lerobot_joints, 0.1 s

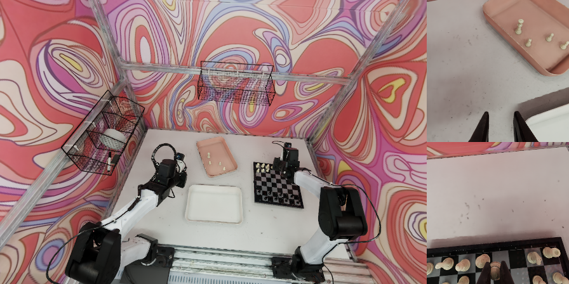R joints 5 101 59 -1 10 8, 469 -292 101, 73 -10 -67, -14 -99 0, 10. L joints -14 69 36 -8 0 1, 336 218 134, 73 -19 -66, -25 -97 0, 22. Camera -93 53 882, 65 3 -76, 7 -100 3
{"right_j1.pos": 5.4, "right_j2.pos": 101.4, "right_j3.pos": 59.4, "right_j4.pos": -1.0, "right_j5.pos": 10.0, "right_j6.pos": 8.4, "right_grip.pos": 11, "left_j1.pos": -14.1, "left_j2.pos": 68.9, "left_j3.pos": 36.2, "left_j4.pos": -8.1, "left_j5.pos": 0.3, "left_j6.pos": 0.6, "left_grip.pos": 25}

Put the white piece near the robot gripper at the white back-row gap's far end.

{"right_j1.pos": 3.4, "right_j2.pos": 99.4, "right_j3.pos": 57.7, "right_j4.pos": 1.1, "right_j5.pos": 11.6, "right_j6.pos": 8.8, "right_grip.pos": 6, "left_j1.pos": -14.1, "left_j2.pos": 68.9, "left_j3.pos": 36.2, "left_j4.pos": -8.1, "left_j5.pos": 0.3, "left_j6.pos": 0.6, "left_grip.pos": 25}
